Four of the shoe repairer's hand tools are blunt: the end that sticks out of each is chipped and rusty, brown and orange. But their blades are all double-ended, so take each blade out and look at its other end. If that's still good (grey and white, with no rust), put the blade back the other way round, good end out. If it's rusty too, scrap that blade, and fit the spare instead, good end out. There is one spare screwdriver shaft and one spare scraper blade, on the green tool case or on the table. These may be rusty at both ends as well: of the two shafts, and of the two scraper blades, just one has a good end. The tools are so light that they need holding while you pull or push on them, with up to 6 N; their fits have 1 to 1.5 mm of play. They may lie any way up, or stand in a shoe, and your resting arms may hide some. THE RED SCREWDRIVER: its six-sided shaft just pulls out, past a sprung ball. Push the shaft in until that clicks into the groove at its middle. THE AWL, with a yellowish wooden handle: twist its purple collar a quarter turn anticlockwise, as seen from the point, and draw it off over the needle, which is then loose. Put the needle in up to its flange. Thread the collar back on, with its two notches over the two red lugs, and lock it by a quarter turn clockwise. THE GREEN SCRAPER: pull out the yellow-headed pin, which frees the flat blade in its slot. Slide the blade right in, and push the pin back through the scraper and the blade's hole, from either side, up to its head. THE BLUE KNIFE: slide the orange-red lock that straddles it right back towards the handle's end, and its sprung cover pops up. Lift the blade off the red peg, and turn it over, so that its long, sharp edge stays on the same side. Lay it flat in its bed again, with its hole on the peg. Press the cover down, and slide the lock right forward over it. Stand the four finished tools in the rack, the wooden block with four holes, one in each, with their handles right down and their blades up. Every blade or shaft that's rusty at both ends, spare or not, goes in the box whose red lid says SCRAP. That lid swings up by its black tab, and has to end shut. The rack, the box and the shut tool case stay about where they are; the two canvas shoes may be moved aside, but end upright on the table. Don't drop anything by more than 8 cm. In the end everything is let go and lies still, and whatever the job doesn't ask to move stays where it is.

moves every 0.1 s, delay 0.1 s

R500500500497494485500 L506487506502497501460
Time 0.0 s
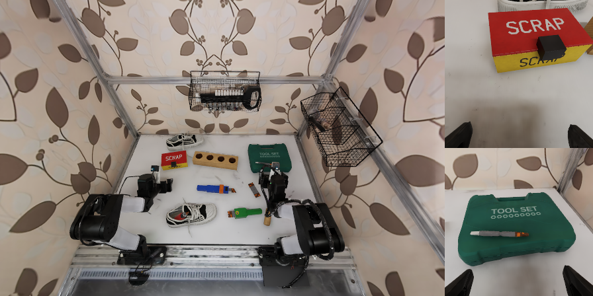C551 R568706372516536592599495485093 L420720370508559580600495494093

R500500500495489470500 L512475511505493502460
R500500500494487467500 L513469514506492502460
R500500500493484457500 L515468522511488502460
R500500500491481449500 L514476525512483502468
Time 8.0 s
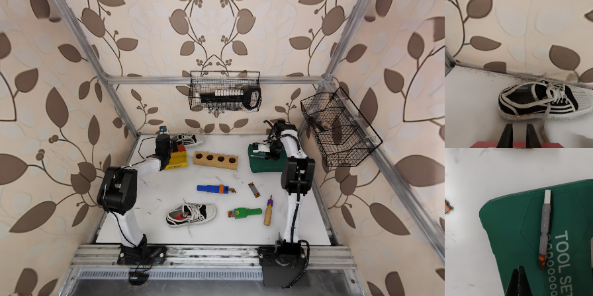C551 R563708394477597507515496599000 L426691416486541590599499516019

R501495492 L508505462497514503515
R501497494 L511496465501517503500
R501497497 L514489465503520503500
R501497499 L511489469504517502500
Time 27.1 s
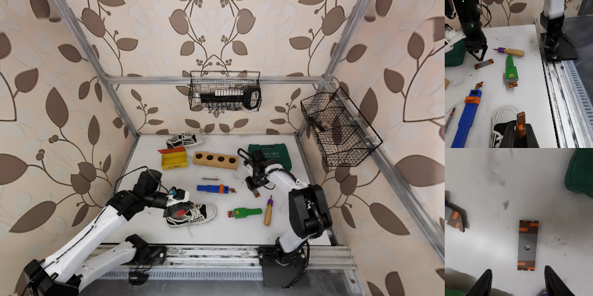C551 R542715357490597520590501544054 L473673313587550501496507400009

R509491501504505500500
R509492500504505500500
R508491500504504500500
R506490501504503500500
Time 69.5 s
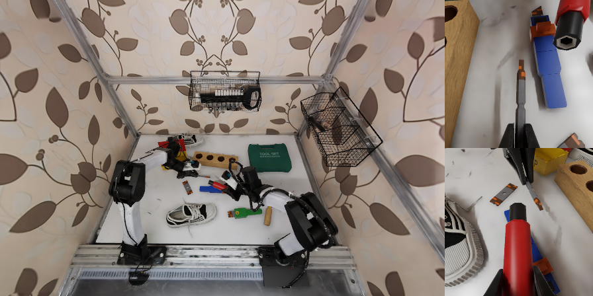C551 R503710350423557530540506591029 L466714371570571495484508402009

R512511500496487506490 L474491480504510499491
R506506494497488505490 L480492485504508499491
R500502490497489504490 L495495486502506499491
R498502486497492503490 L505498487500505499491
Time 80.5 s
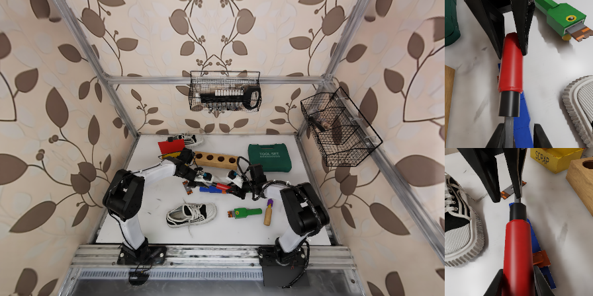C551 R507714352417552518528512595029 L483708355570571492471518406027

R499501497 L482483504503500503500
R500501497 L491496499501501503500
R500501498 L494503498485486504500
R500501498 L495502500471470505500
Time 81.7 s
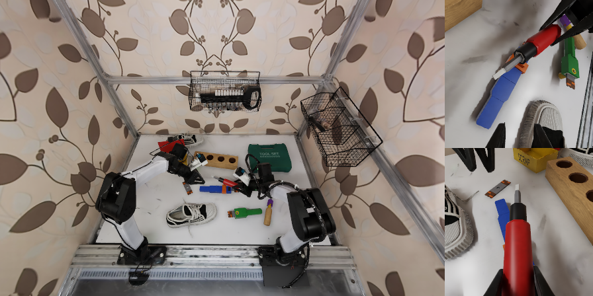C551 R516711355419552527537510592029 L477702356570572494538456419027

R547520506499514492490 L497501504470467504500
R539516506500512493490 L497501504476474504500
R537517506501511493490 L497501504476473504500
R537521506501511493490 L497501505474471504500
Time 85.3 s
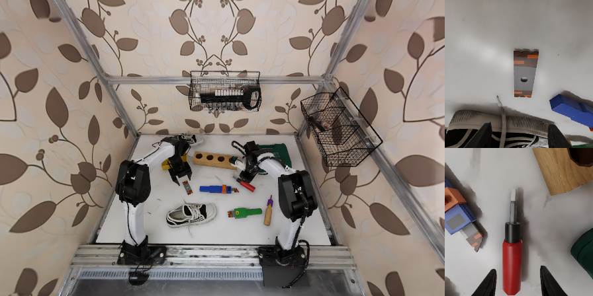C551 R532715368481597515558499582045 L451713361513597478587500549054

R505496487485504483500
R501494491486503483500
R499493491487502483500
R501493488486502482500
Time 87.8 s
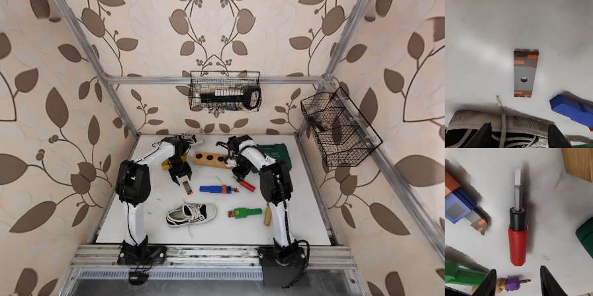C551 R530712367515598490560500580045 L451713361513597478587500550054

R501540498 L500535508
R502544498 L500538503
R502543500 L500534500
R501529502 L501529499
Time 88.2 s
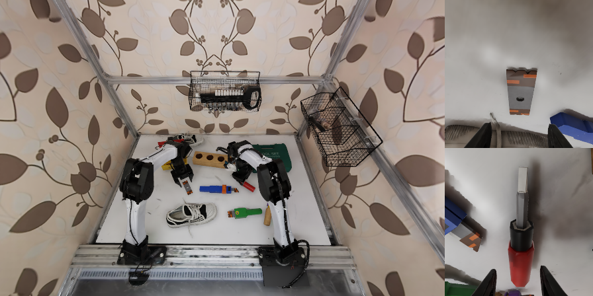C551 R531721366516598487560501580045 L452721363512596477587501549054

R500517504 L501528500
R500507504 L501524499
R501504502 L500520499
R502503500 L500513499
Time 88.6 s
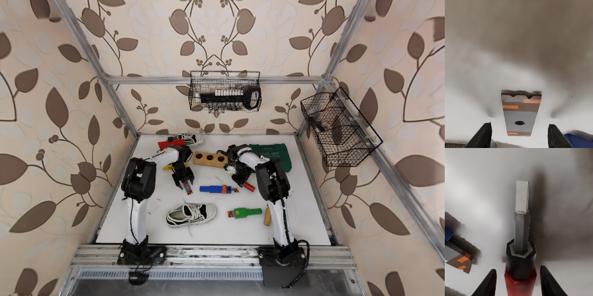C551 R530728366515598489560500580045 L452729363513597478587500549054

R503503499 L499508499
R503503498499500499460 L499507497
R503502498499500499460 L499506496
R502501499499500500473 L499506495
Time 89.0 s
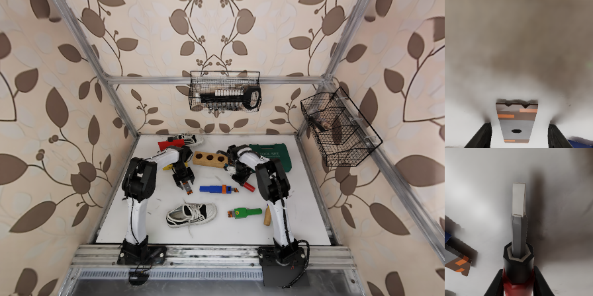C551 R531728366515598489560500580028 L452730363513597479587499549054

R502501499499500500473 L498506495
R501501498499500500472 L498505496
L499504497499501500460
L499504496499501500460
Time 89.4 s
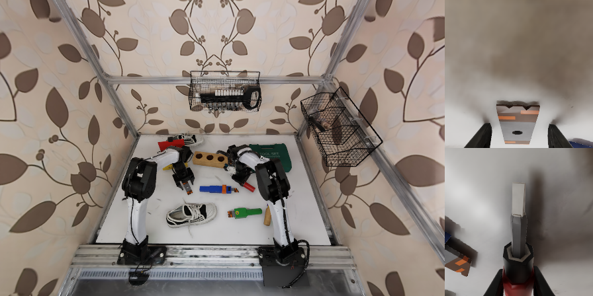C551 R531728366515598489560500580029 L452730363513597479587499549045

L500504497499501500465
L500504498499501500471
L500504498499501500471
L499504498499501500471
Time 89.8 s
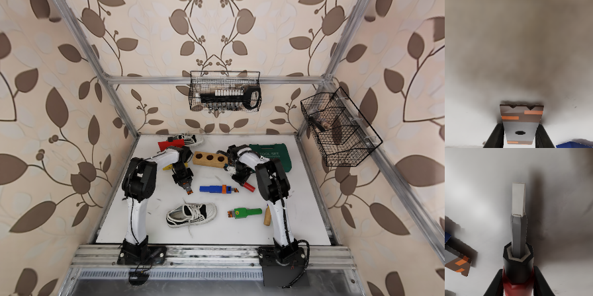C551 R531728366515598489560500580029 L452730363513597478587500549030

R501485498 L499504498
R501471498 L500504498
R501461498 L500504498
R499463503 L500504498
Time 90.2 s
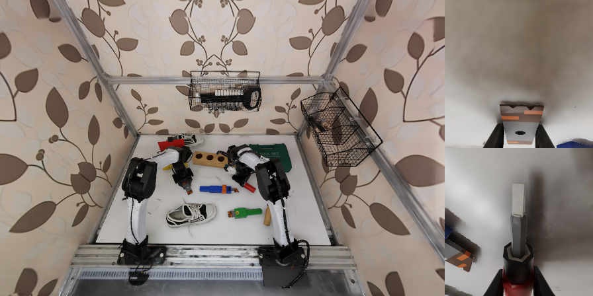C551 R531727365516598486560501580029 L452730363513597478588500548030

R498470505503500501490 L499504498
R499477503503500501490 L499495498
R499479504504500501490 L499487498
R498480506505500502490 L500481498
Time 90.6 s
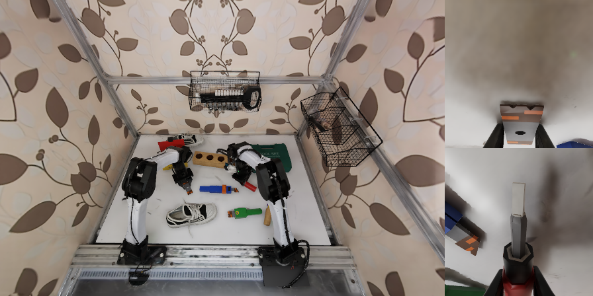C551 R532724364517597484560503580029 L452730363513597478588500548030

R497480507505500502490 L500481498
R497481507505500502490 L500477500
R497484506504500502490 L501474503
R499492503 L502472504
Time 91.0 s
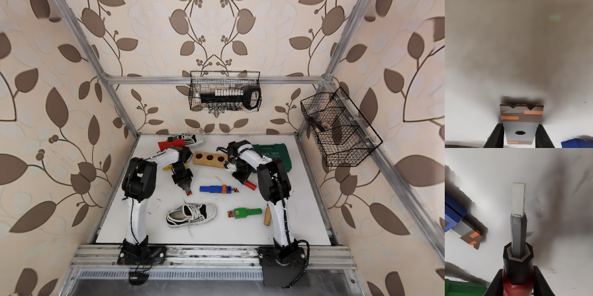C551 R531720366516598487560501580029 L451729361511596475588502548030

L502472504503500499490
R500503499 L501471504503500499490
R500503499 L501470505503499498490
R500503500 L502467506504499498490
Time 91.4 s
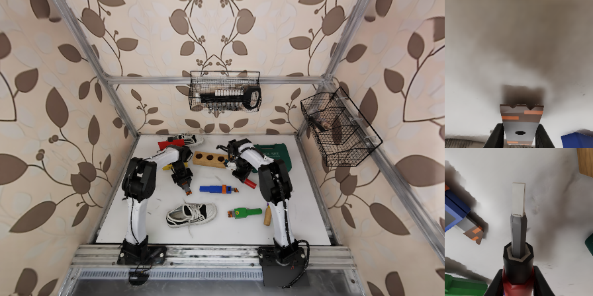C551 R531718366515598489560500580029 L451728361511596474588503548030

R500503500 L503469506504500498490
R500503500 L503472505504500498490
R500503500 L502473505504500498490
R500503500 L502475505505500498490
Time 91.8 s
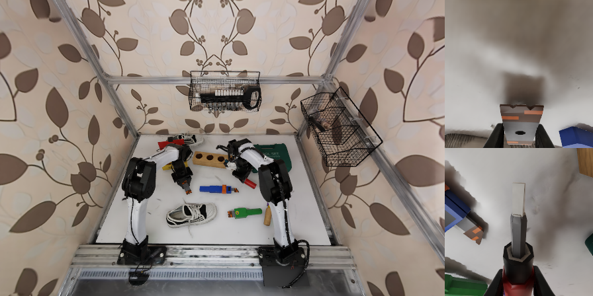C551 R531718366515598489560500580029 L451726361511596473588503548030

R500503500 L503475505505500498490
R500503500 L503475505505500498490
R500503500 L503477506505499498490
R500503500 L502483504503499498490
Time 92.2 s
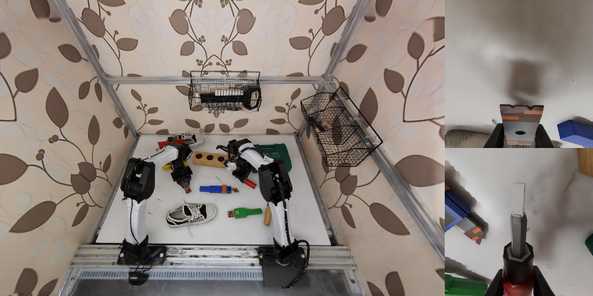C551 R531718366515598489560500580029 L451723362511596475588502548030

R500503500 L501493501
R500503500 L500501498
R500503500 L500504498
R500502500 L500504499
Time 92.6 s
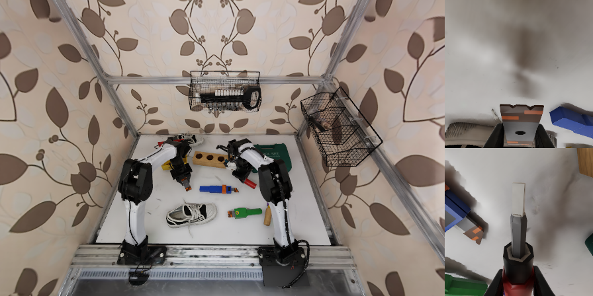C551 R531718366515598488560500580029 L452719362513597478588499548030

R500502500 L500504500
L500504500
L500504499
L500504500
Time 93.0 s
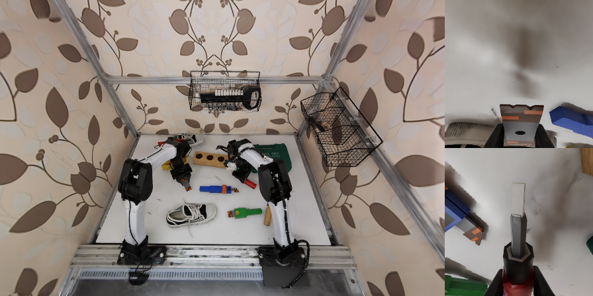C551 R531718366516598488560500580029 L452719362513597478588499548030

L500504500
L500504500
L500503500
R489494504507503504490 L494498508500492501490
R479488508514505509490 L489493517500484501490
R471482512519508512490 L484489526500477501490
R463473513523509516490 L481486530500474500490
R458467518527510518490 L482487527498473500490
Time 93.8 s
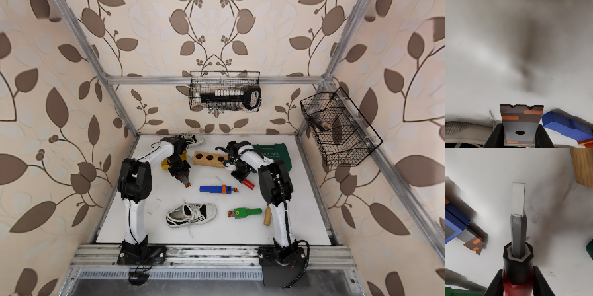C551 R529720367513599493562497579029 L450717366515597480582499557030

R458468519527511519490 L483488524497473500490
R458471519527512519490 L484490523497472500490
R458472520527512520490 L484491523497472500490
R457471521528512520490 L483492523497472500490
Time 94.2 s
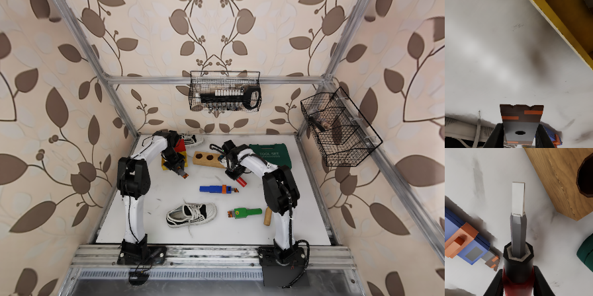C551 R518714370499599517569489571029 L443713377521597487562497579030

R457468524529512521490 L483493525497472500490
R457465527530513521490 L483494525497472500490
R458464528530513521490 L483495525497471500490
R459462528531514522490 L483496524497471500490
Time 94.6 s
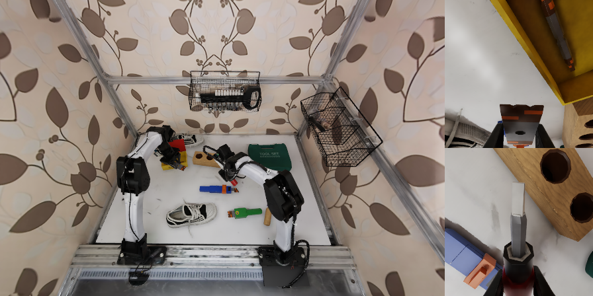C551 R507711372488592536576485563029 L437710387524597493538497592030

R459460527531514522490 L483497524497471500490
R460458527532514523490 L483498525497471500490
R459455529533513524490 L483499525497471500490
R460453528534514525490 L483501525497471499490
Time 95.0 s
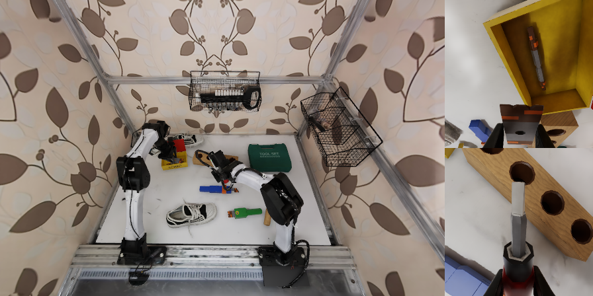C551 R497710376481581556583483553029 L432709395525597500512497599030

R460452528534514525490 L482503524497471499490
R460453527533514526490 L487503515497479499490
R462459526532514525490 L493502506497487500490
R474468520524511520490 L498501499497493500490
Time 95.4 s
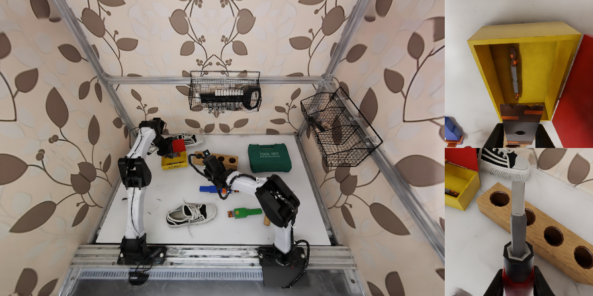C551 R486703381476560576590484541029 L427710403525597506487498599030

R478471517522511519490 L500500499498496500490
R480468516522510519490
R478467515522510520490
R482470510518507517490
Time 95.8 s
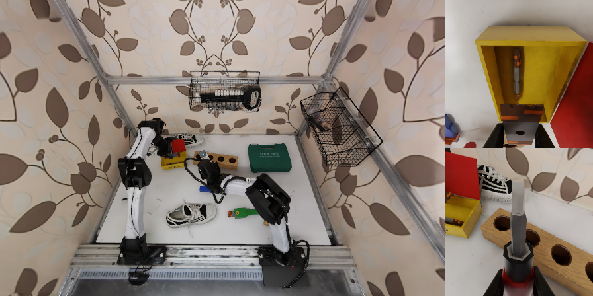C551 R480702385477545586594487532029 L427710403525597505483499599030

R484469509517507516490
R486465509516506516490
R485467509516506516490
R484468508515505516490
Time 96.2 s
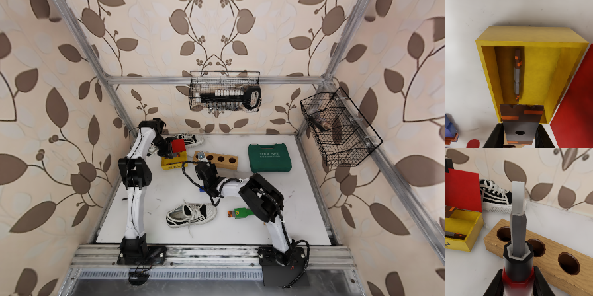C551 R476702386478536591596489527029 L427710403525597504482500598030

R483467508515505516490
R484465507515505516490
R486465506515504515490
R489466505513504513490
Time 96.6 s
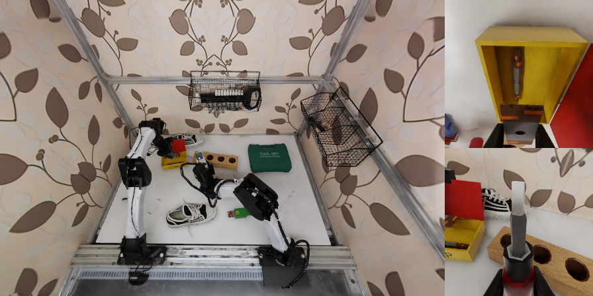C551 R473702388479529593597492524029 L427710403525597504482500598030

R492468504511503512490
R493469503509502511490
R493470502508502510490
R493472501508501510490
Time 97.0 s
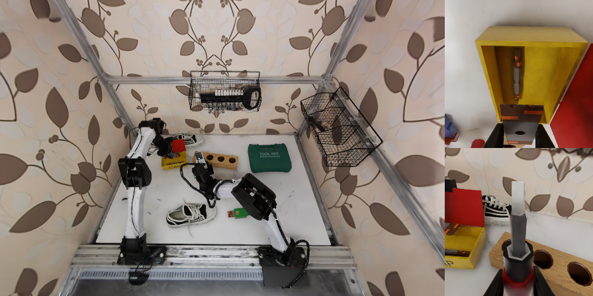C551 R473701389480525595597493522029 L427710403525597504482500598030

R493472501508501510490
R494475501507501509490
R496480501505501507490
R498485501504501505490
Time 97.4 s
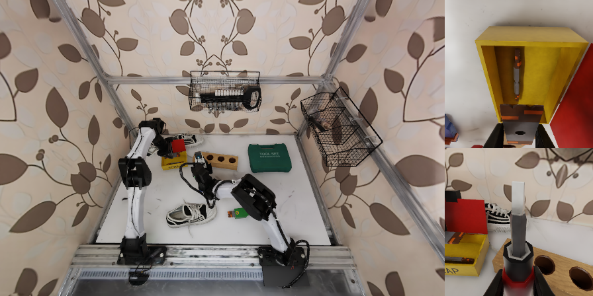C551 R471697389480520596598497521029 L427710403525597504482500598030

R500491501502500503490
R500495500
R500497500
hold
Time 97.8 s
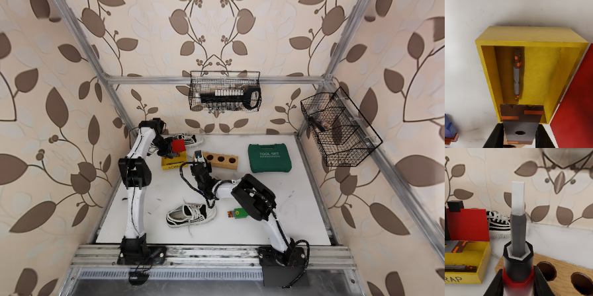C551 R471695389480517596598499520029 L427710403525597504482500598030

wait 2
R496496514 L500506500
R492493528499500501490 L500513500
R490493537498500500490 L500517500
R491505543496500498490 L500517501
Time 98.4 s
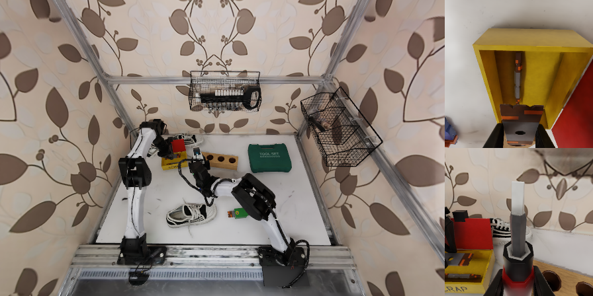C551 R468688393479514597598503521029 L427713402525597502482502598030

R494521544492500494490 L500514505504500500490
R493530540491499493490 L500512505504500500490
R495547525491498493490 L500513506505500500490
R497560512492498494490 L500513507506500500490
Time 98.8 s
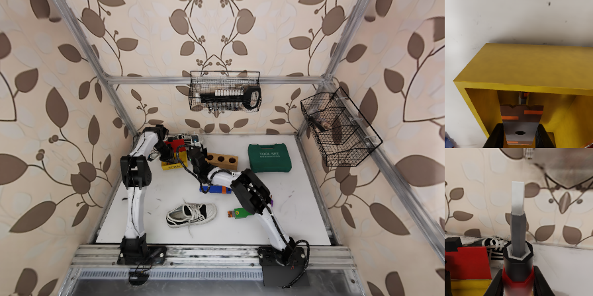C551 R465683405480512597598505519029 L427722401525597500482505598030

R499558504493498494490 L500508506506500500490
R501547502495499495490 L500497507506500500490
R502531501496499497490 L500497506504500500490
R503520501 L500497504503500500490
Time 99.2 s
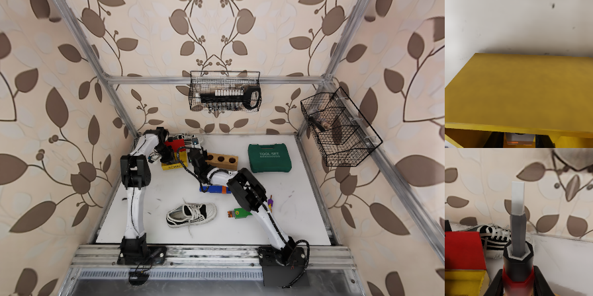C551 R465694408479518596598502521029 L427726401525597501482504598030

R503519501 L500496504503500500490
R503520502 L500496504503500500490
R503520502 L500497504503500500490
R503525501 L500497503502500500514
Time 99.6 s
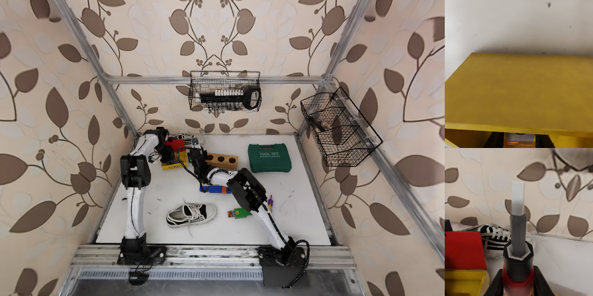C551 R464694408479518596598502521029 L427726402525597502482503598030

R502531500 L500497501502500500509
R501534500 L499497501501500500508
R501533500 L499496498
R501530501 L500478498
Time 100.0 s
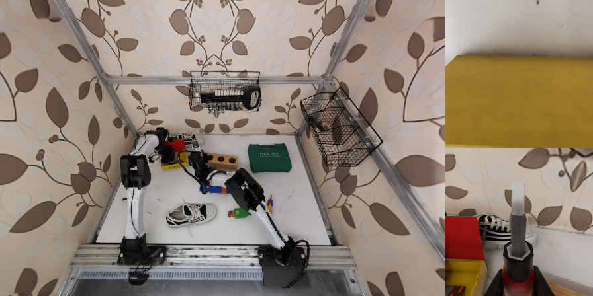C551 R464701408479520596598501522029 L427727403526597504482500598039

R502535500 L500463498
R503538499497501497490 L500459499
R503538498495501495490 L500455497
R504538497494500493490 L500456491
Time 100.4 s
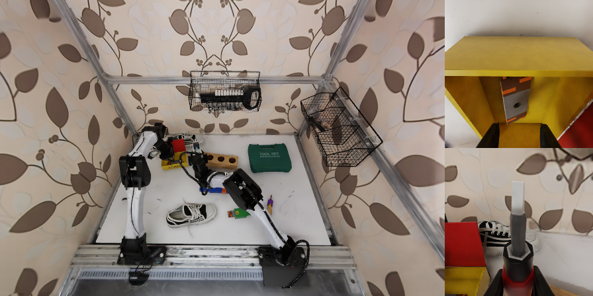C551 R464701409479513597598506521029 L427718405525596508482497598039

R504538497493500492490 L500464489496500500500
R504538497492500492490 L500485487494500500500
R504538497492500491490 L500511484489500500500
R504538497492500491515 L498509480493498503511
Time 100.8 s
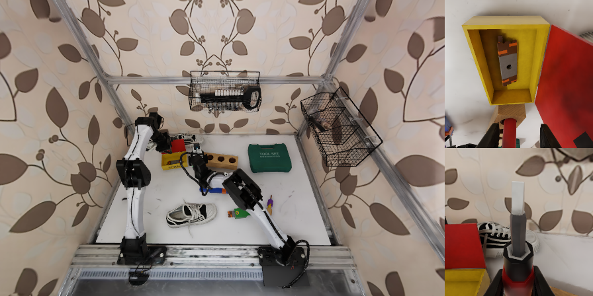C551 R464701409479511597598507521029 L427701406525596514482491598039

R504537497492500491515 L496494480500497506511
R503537497492499491514 L495485482504497506507
R502517498496499495500 L496461499515496508500
R499485502 L496454509521495510500
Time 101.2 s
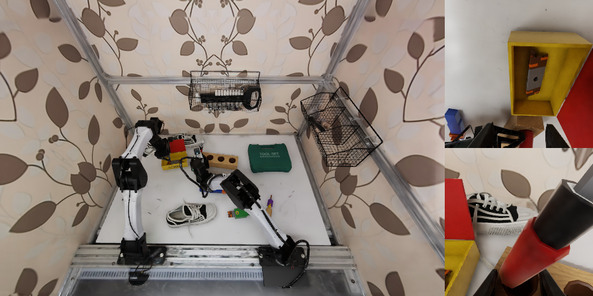C551 R465714407480522596598499520042 L426704397522597505481499598050

R501480488503500503500 L495462515520494512500
R504480473503500503500 L495471520519493513500
R508481463502500503500 L495479532518493513500
R506480462503501504500 L495487534516493512500
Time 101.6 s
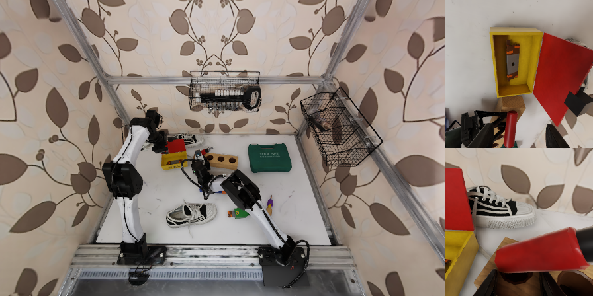C551 R467716403479524595598497522043 L425689400510595528479475594050

R502478469504502505500 L495490532514494510500
R500475482505502506500 L496494533512494508500
R499471493505503507500 L496499531510495507500
R497461502507503509500 L498503530508496506500
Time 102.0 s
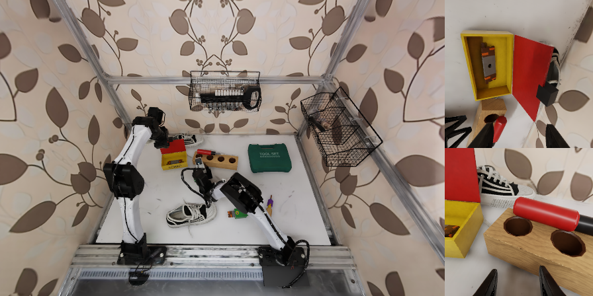C551 R470721393479528594597494523043 L425684407500591541478460589050

R496458504508503510500 L499510526505497505500
R496458503508502510500 L500513523503497504500
R496458503508502509500 L500512521503498504500
R495461503507502509500 L500511519503498504500
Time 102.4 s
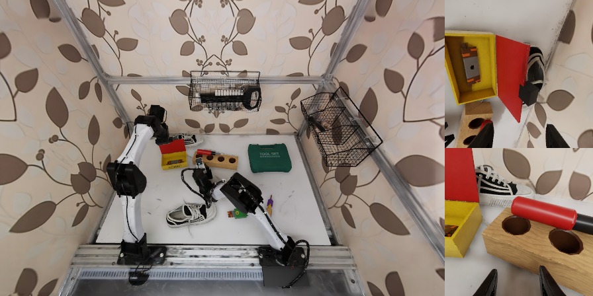C551 R470720393480527594597495522043 L424683412496589546478454586050

R496471502506501507500 L500510519503498503500
R496486500503500504500 L501510519503498503500
R497498500 L501511517502498502500
R498503500 L501512513500515512500
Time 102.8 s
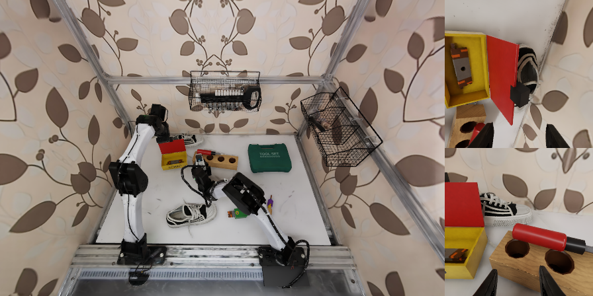C551 R469710394480520596598501520043 L424683415494587549478451585050

R499503500 L501512511498531521500
R499503500 L501512510496545529500
R499503500 L501512509495553533500
R499503500 L501513509495556535500
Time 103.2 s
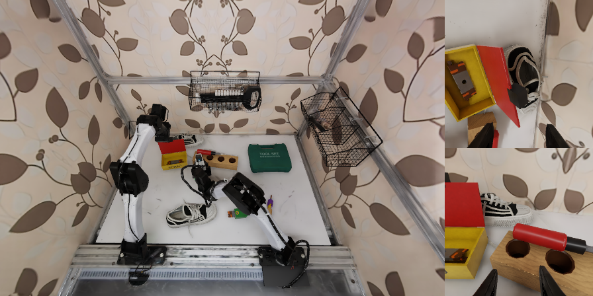C551 R469710394480520596598501521043 L424682416493587549509451587050

R499503500 L501513508494558536500
R499503500 L501513508494559537500
R499503500 L501513508494560537500
R499503500 L501513508494560537500
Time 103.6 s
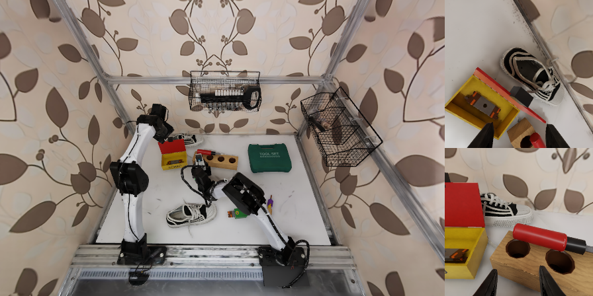C551 R469710394480520596598501521043 L424682416493587549559464572050

R499503500 L501513508494560537500
R499503500 L501513508495544528500
R500504500 L501513508497527518500
R500504500 L501513508498514510500
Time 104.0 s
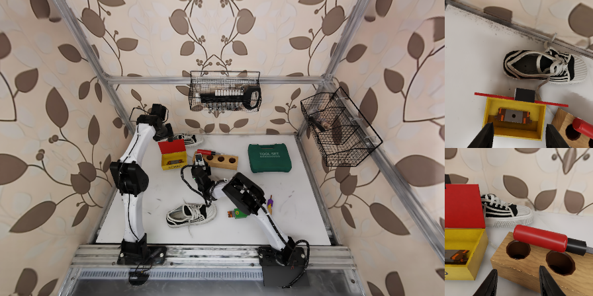C551 R469710394480520596598501521043 L424682416493587549596493527050

R500504500 L501513508499508506500
R500504500 L501513508499504504500
R500503500 L501513508499503503500
R500503500 L502512508
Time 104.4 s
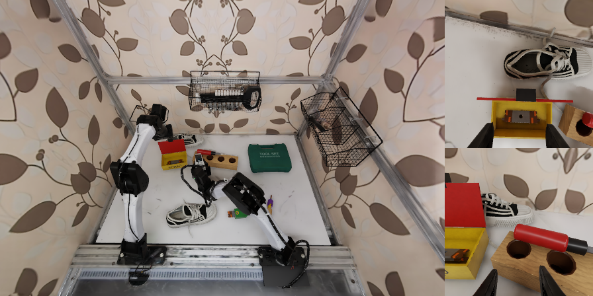C551 R469710394479520596598501521043 L424683416492587549598499518050

R501503500 L502507507
R501503500 L501499506
R500502500 L500493504503499499500
R501502500 L500493503
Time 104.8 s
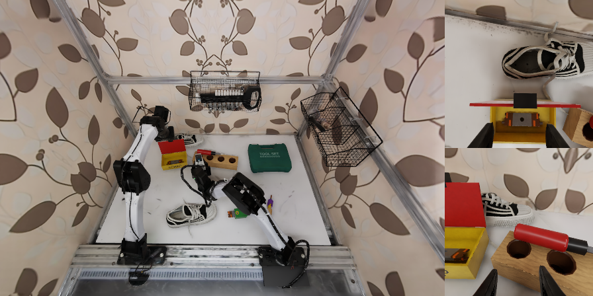C551 R468710394479520596598501521043 L424687418492588547599501516050

R501502500 L500497501
R500502500 L499498499
R501502500
hold
